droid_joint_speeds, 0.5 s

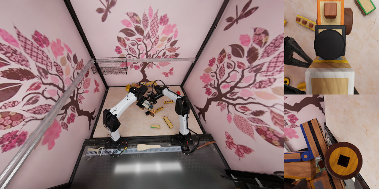R joints 23 124 105 -68 -68 12, 329 3 180, -35 87 -36, -1 -39 -92, 62. L joints -38 100 101 -73 14 90, 271 31 213, 7 -37 -93, -74 60 -30, 31. Camera -140 80 871, 64 -3 -77, -4 -100 0

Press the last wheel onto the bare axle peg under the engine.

[-0.12, -0.02, 0.29, 0.19, 1.01, -0.11, 0.33, 0.00, 0.00, 0.00, -0.01, 0.00, 0.01, 1.00]
